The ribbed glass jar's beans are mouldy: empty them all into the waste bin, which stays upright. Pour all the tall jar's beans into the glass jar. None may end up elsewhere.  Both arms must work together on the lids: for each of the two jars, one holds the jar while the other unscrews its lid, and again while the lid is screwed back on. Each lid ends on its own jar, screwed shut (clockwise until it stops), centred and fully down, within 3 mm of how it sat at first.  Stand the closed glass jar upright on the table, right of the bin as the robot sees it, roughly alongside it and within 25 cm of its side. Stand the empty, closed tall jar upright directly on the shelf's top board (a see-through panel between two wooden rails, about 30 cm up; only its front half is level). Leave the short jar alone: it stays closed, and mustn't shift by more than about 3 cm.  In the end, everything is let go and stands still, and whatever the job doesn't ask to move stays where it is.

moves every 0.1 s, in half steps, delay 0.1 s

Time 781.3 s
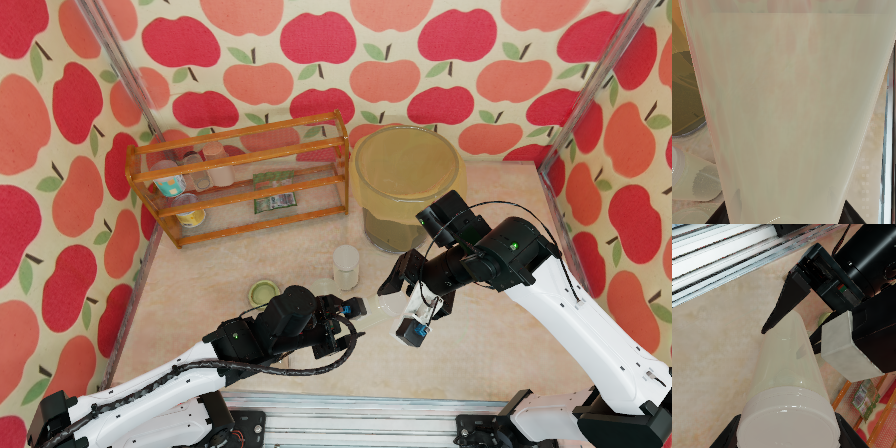C555 R521658317444583500426450544053 L506681317577554534528520406054

R495504505 L504492503
R495502505 L504490503
R495502503 L506488503
R495502503 L506488501
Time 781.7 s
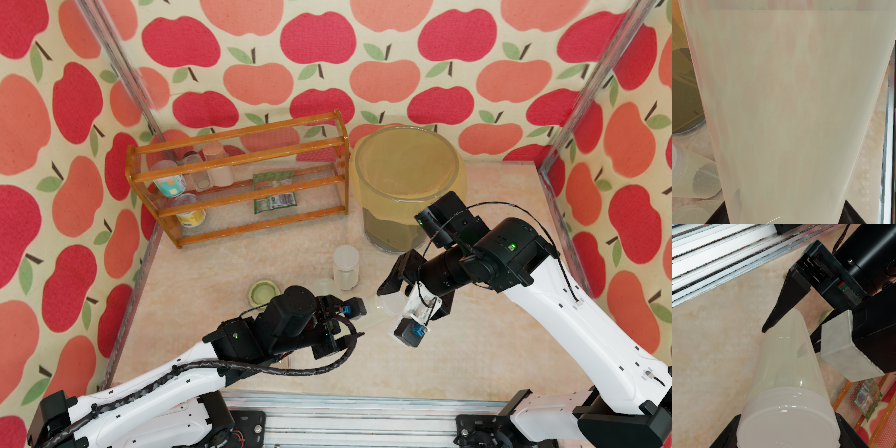C555 R520659317445583500426451545053 L505681317576555534528520406054

R495502503 L506488501
R495500503 L506488501
R495500503 L506488501
R495500503 L506488501
R495500503 L506488501
R495500503 L506488501
R495500503 L506488501
R496500501 L506488501
R496500501 L506488501
L506488501
L506488501
R498500502479530503490 L506488501
R498500502457562503490 L506488501
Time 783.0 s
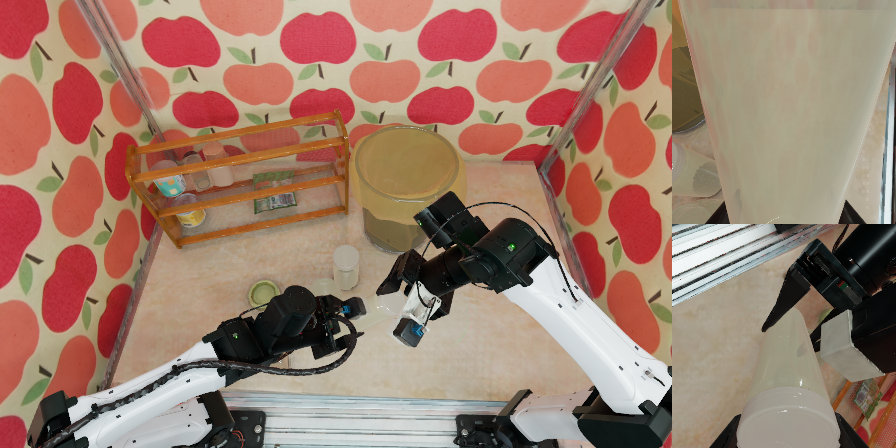C555 R520659317445583501427451548053 L505682317576555535528520406054

R498500502439588504490 L506488501
R498500502430602504490 L506488501
R498500502424608503490 L506488501
R498500502422612505490 L506488499
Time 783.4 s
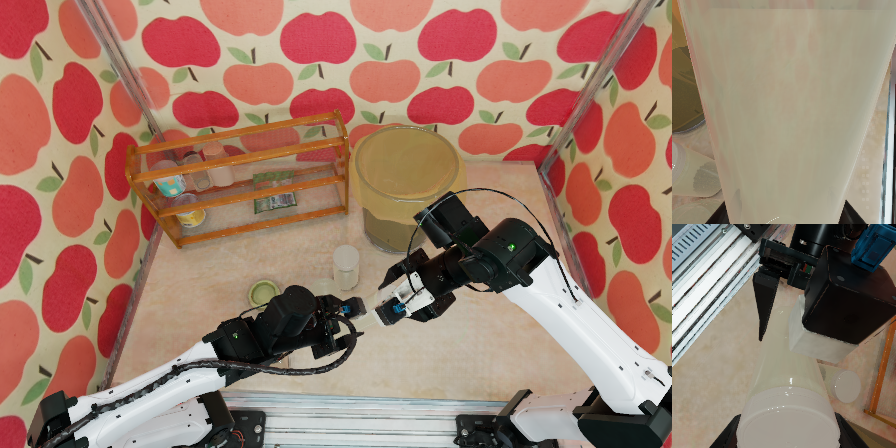C555 R520659317445583501458471586053 L505682317576555535529520406054

R498500502422614505490 L506488499
R498500502420614505490 L506488499
R498500502435594503490 L506488499
R498500502451572504490 L506488499
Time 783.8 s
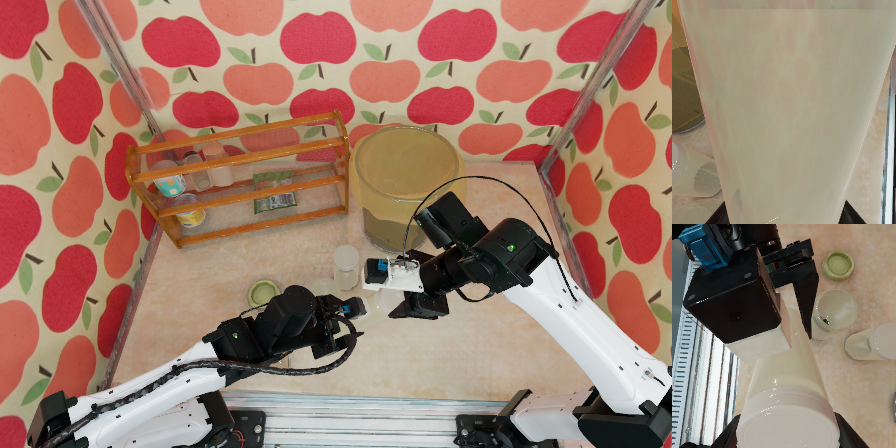C555 R520659316444583501509505599053 L505682317576555535528520406054

R497500504463554502490 L506488499
R497500504471542501490 L506490501
R497498504475536502490 L506490501
R497498506475536502490 L506490501
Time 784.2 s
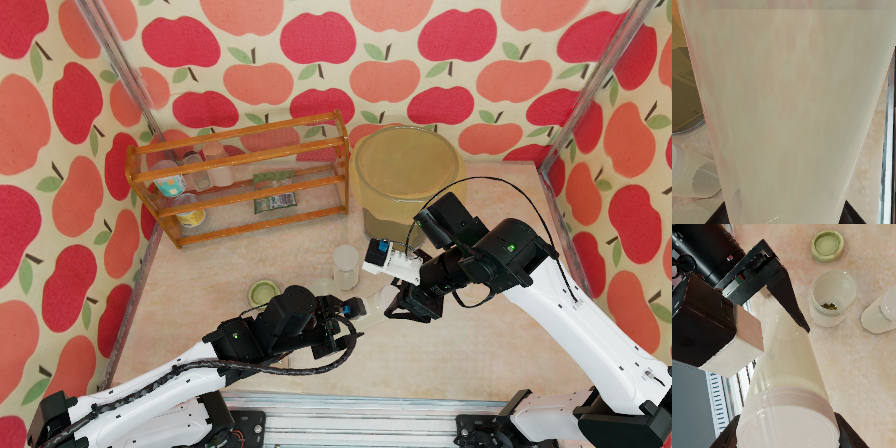C555 R520659315445583500527518594053 L505682316577555533527519406054

R496498510479534503490 L503488507
R500500500500500500490 L502488512506496499490
R500500500500500500490 L501488516508494499490
L501488518510492500490
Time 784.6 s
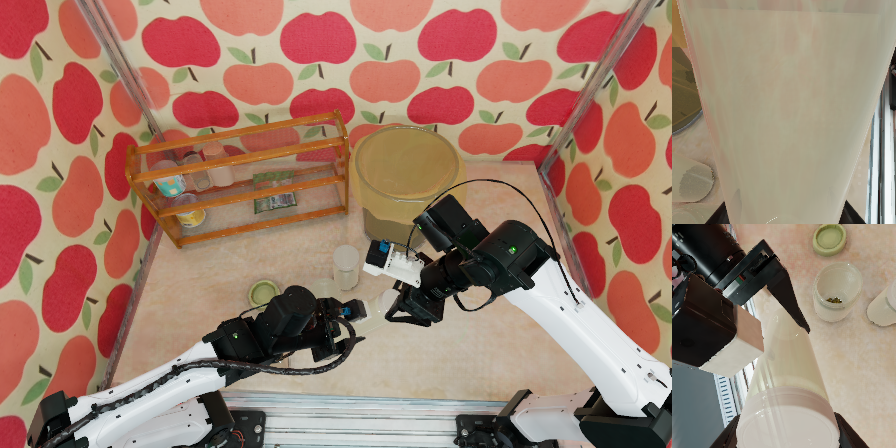C555 R520659314445584499529520593053 L506682315578555530525516405054

L501488518508492499490
L501488516508494499490
R500500500498502500540 L501488516508494499490
R500500500498502500540 L501488516508494499490
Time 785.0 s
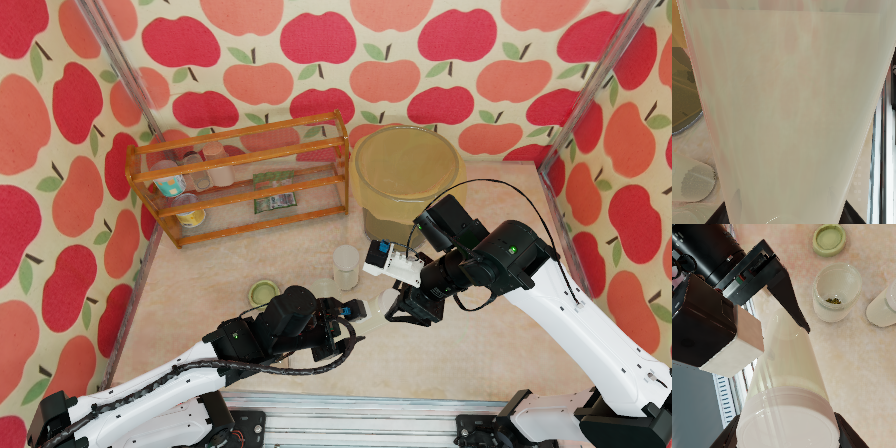C555 R521659315446584500530520593065 L506682315578555530525517405054

R498500500498500502530 L499488516506492499490
L488514512501492508490
R505500497 L481536507495490515490
R505500495 L477544504493490519490
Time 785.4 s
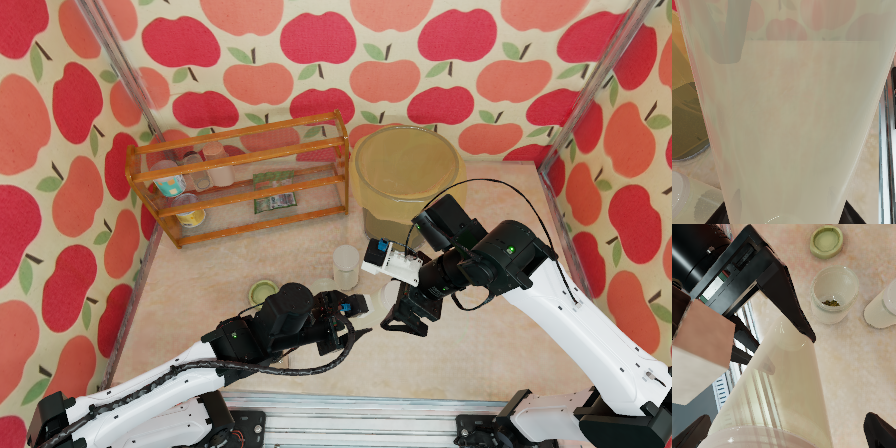C555 R520659315445584500530520593094 L509674317583545533526521406054

R505500495 L475548504492490521490
R505498495 L475550506490490521490
R509494495 L475550506490490523490
R513488494 L475550506490490523490
R521474493500500502500 L475550506490490523490
R530460493501498504500 L475552506490490523490
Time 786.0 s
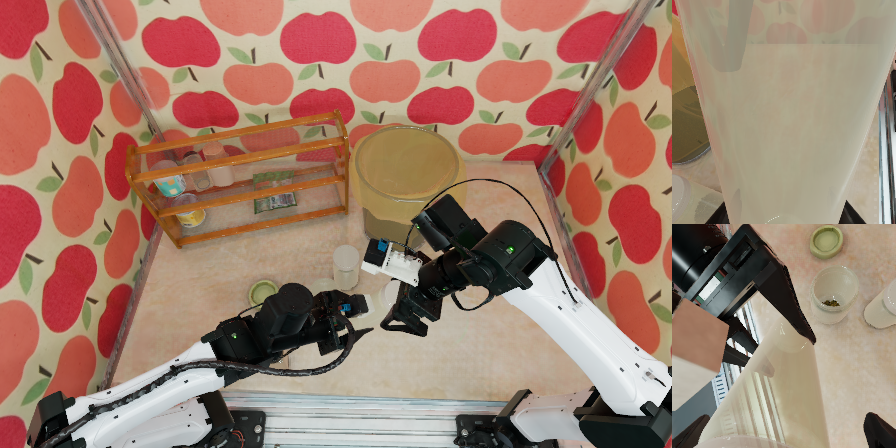C555 R520659315445584500530520593094 L509674316583544533526521406054

R536448494505498507500 L473552506490490523490
R540442491505496509500 L475550504490492521490
R535452486503496507500 L466542507489488518490
R532460481503494507500 L460532509487486516490
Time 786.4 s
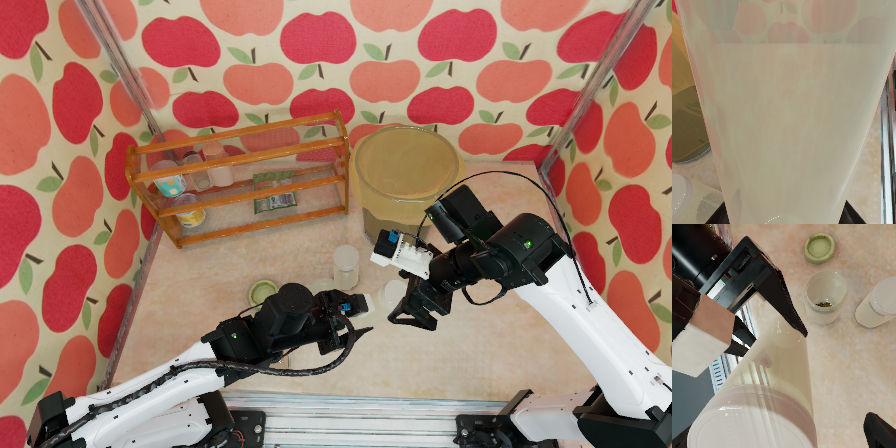C555 R524653317443582503532518593094 L509674317583544534527522406054

R524472480501494504500 L446512519486478510490
R519478481501494504500 L432494533485470504490
R515478482501496504500 L436498530483472503490
R513478484503496505500 L439496534483472505490
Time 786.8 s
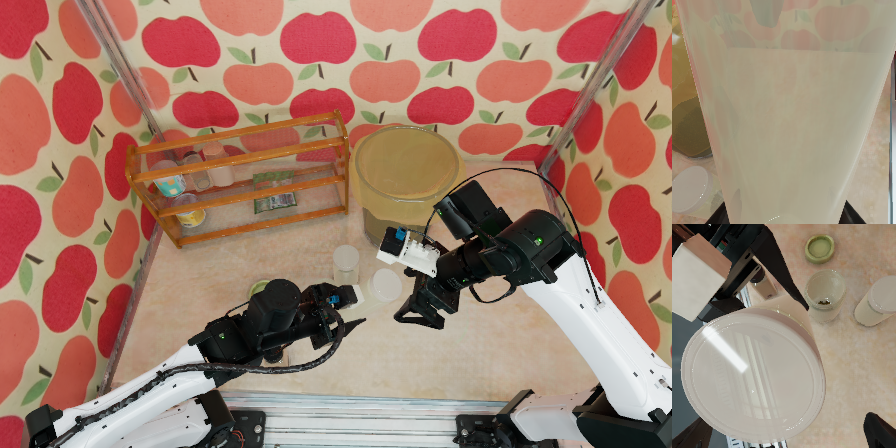C555 R525653316443582502531519593094 L503666321582538542537521409054

R514478486503496505500 L441502539483472507490
R514476486503496505500 L440502545483470507490
R513476486503496505500 L441500551485468506490
R513476486503496505500 L444500553485470506490
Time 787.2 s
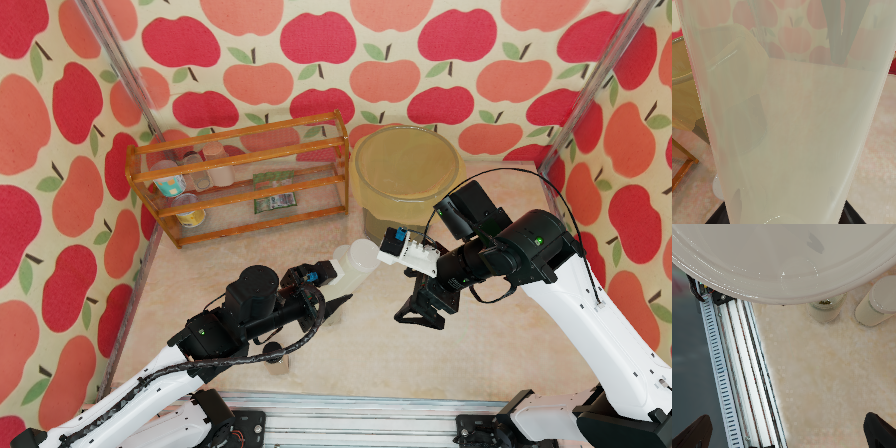C555 R525652316443582502530519593094 L497658328579533553549519415054

R513478486 L445500560485468506490
R510484488503500505500 L447506564485470508490
R506488489505502505500 L450512567485470508490
R502494488508504503500 L452514569485470508490
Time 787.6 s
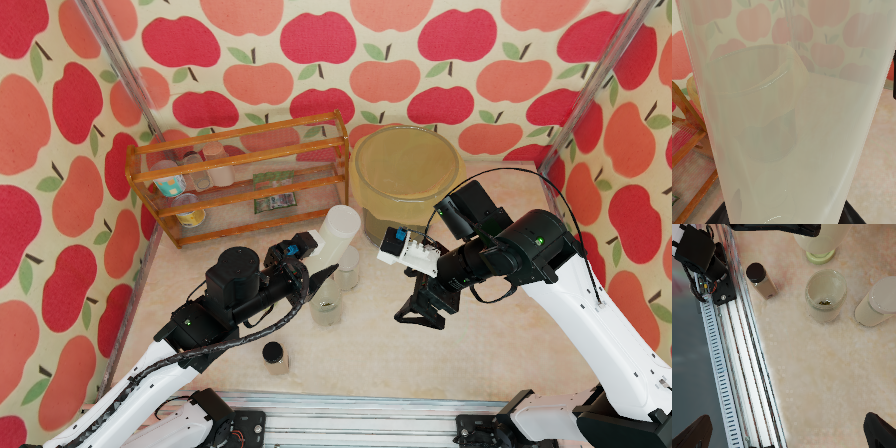C555 R525652316443582502530519593094 L491649337573527563560520422054

R493506491512510504500 L454512569487470508490
R485516495515516505500 L453506573489470506490
R481520503519522505500 L451504575489470504490
R476520512525528510500 L446504578491470503490
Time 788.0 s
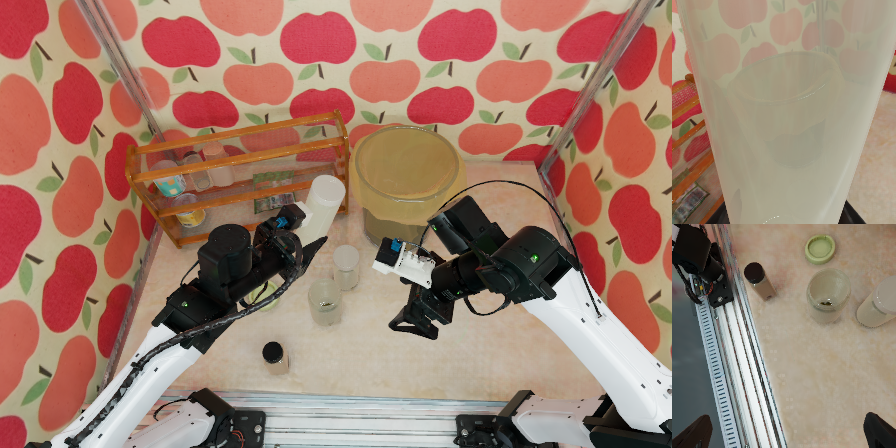C555 R522658313443582507534516593094 L485643349564524573570520432054

R470520519528532515500 L446504578489470502490
R468520523530534517500 L446504578490470500490
R466516531531536519500 L448504580490470498490
R464512534531536521500 L446506580490470498490
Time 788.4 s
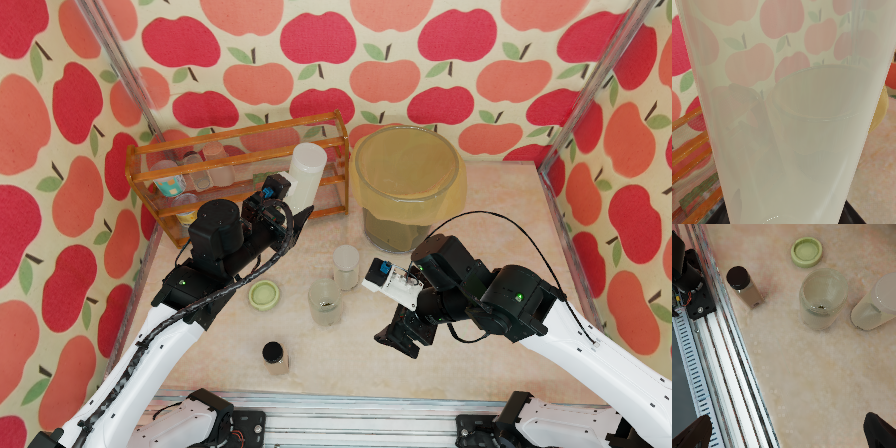C555 R517667312443579521543508590094 L478636361556519581578520441054

R465512537533536522500 L444508580490470496490
R466510535533536524500 L442510581491470494490
R468508535533538524500 L439510583491470494490
R468506535532538526500 L441510583489470492490
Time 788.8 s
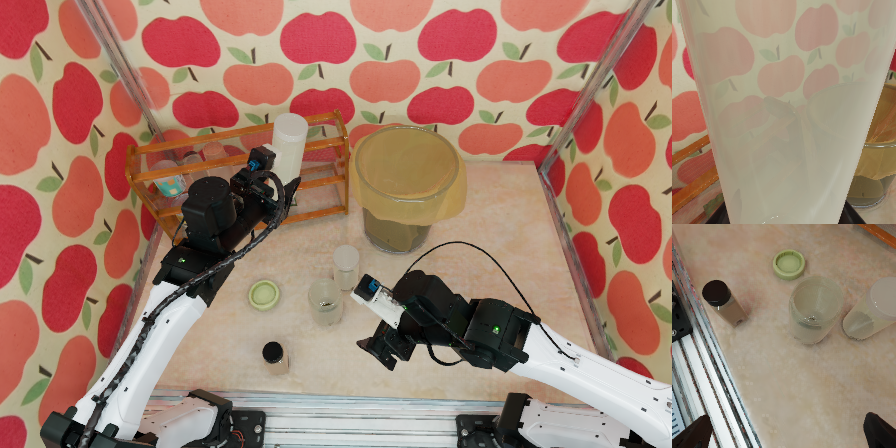C555 R511677312443574536553500585094 L471631373547514587585519451054

R469504537532538526500 L441512585489470490490
R472504536530538527500 L441518587490472488490
R472504536530540527500 L441522587490472486490
R472510536528540525500 L442530592490472484490
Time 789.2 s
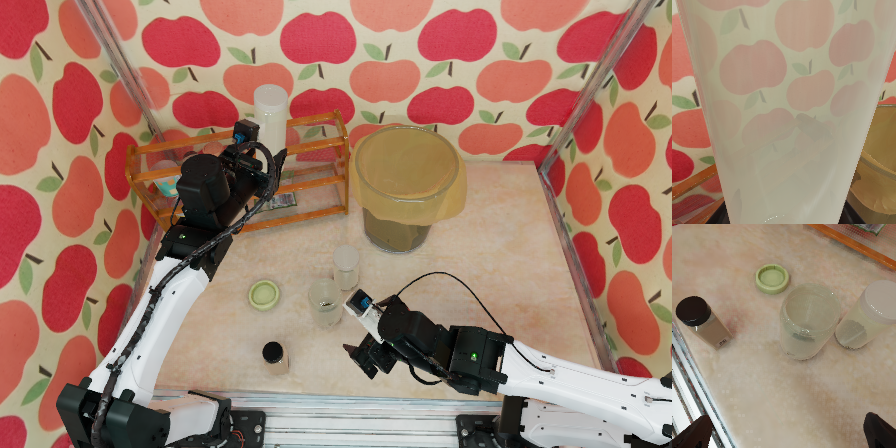C555 R507683313444566549563495578094 L466627383539508592590516460054

R472516534529540523500 L444534594490472484490
R476516534529540523500 L444536594493472483490
R474518532531542523500 L445542596493470483490
R474520532532544526500 L448548595493470481490
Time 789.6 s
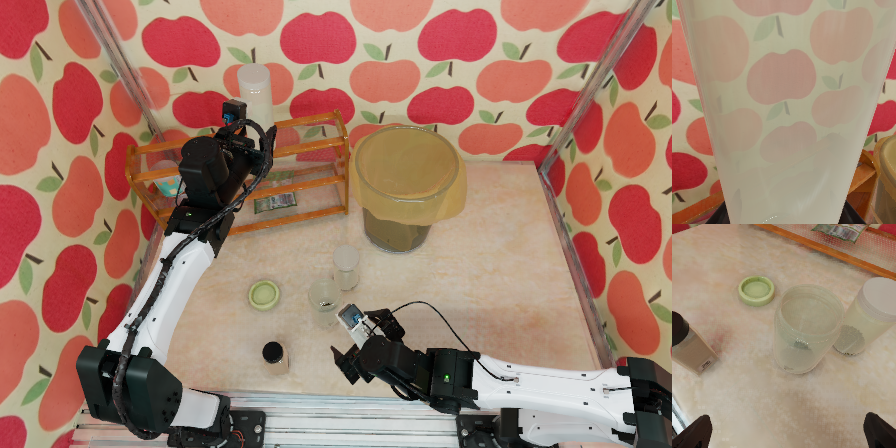C555 R502692314448557563573491568094 L460626397531502595595510469054

R481512531528538525500 L454550579490474484490
R483516532530542527500 L456552566490478486490
R479518531533544530500 L461550552489480490490
R475532526537546531500 L467546539489484492490
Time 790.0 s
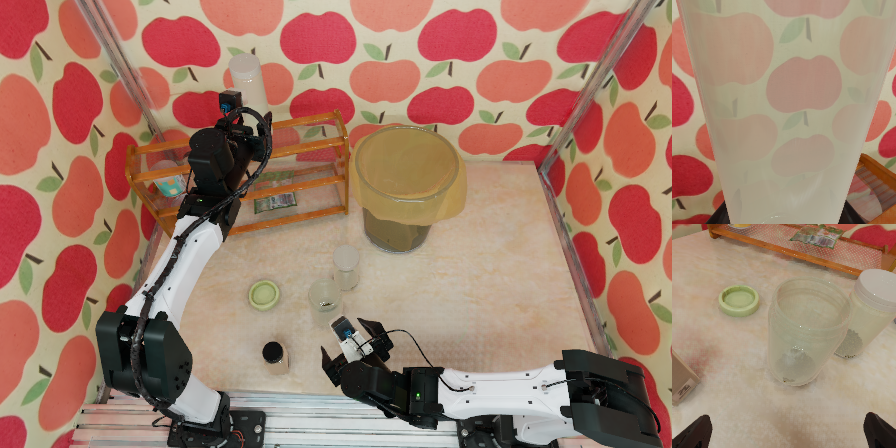C555 R496702316456544578584488553094 L456627408522496597597503478054

R482534525535544530500 L471546528487486496490
R489510527532538530500 L474550520482488497490
R493490527531534532500 L475552518482488499490
R494484523529532531500 L477554518480490499490
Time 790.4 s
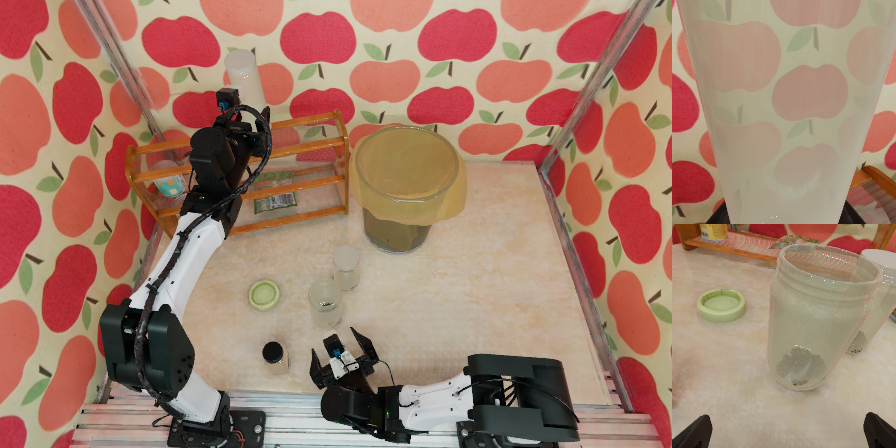C555 R493713317465530589591487540094 L456626409521493598598502479054

R493488519526528527500 L477556518480490499490
R493490517523526522500 L477556518480490499490
R491478515519520517500 L477558518480490499490
R494478513518520515500 L477558518480490499490
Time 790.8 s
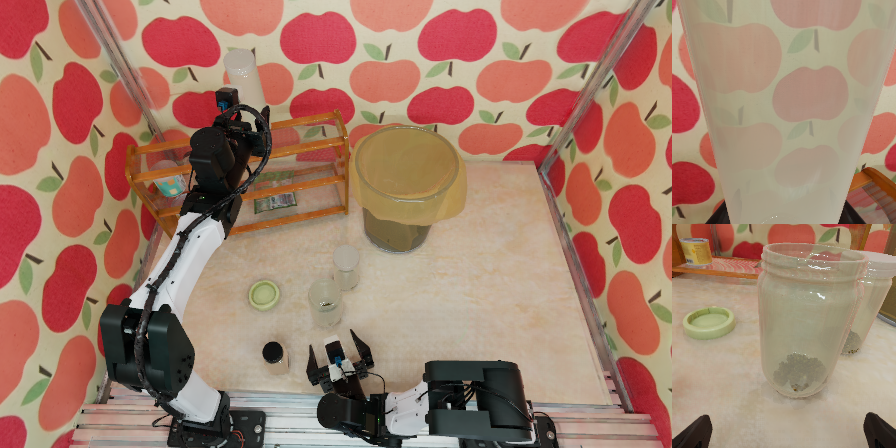C555 R492716318471520594595492531094 L456626409521493598598502479054

R498484512518520513500 L477558518478490500490
R500492510518522511500 L477560518478490500490
R502496511517522509500 L476560520478490500490
R504492511516520511500 L476562520478490500490
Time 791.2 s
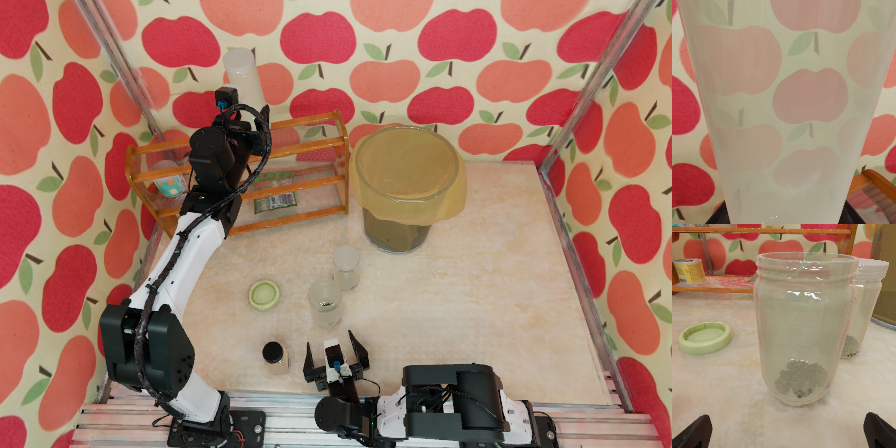C555 R491718319476511597597496524094 L455625409521492597598502479054

R505486509514520511500 L479562519478490500490
R505484509511516508500 L479564519478490500490
R503482507507512505500 L479562519478490500490
R503484507506510503500 L479562519478490500490
